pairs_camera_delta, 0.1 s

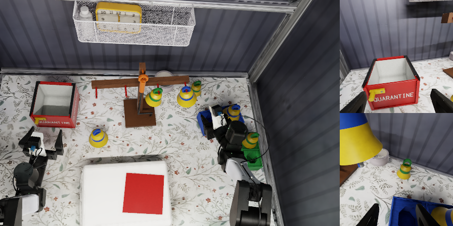R 156 8 1205, -36 -65 67, 92 -35 15, 54. L -436 68 1075, 7 -90 44, 98 15 14, 92. Camera 1205, 12 -42 -90

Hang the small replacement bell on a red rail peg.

R: position x=-5 y=-31 z=+12 rotation rx=+2.1 ry=-2.0 rz=+1.7 grip=-1 | L: position x=+0 y=+0 z=+0 grip=+1
